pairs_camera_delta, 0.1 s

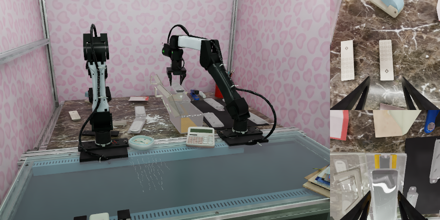R 61 -149 1559, -2 90 43, 99 -5 15, 53. L -346 -38 1465, -17 63 76, 95 -10 29, 65. Camera 520, 0 -95 -32

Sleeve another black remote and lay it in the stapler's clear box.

R: position x=-2 y=-3 z=+9 rotation rx=+2.0 ry=+0.0 rz=-0.1 grip=-41 | L: position x=-1 y=-3 z=-1 rotation rx=+0.6 ry=-0.5 rz=+0.2 grip=+1
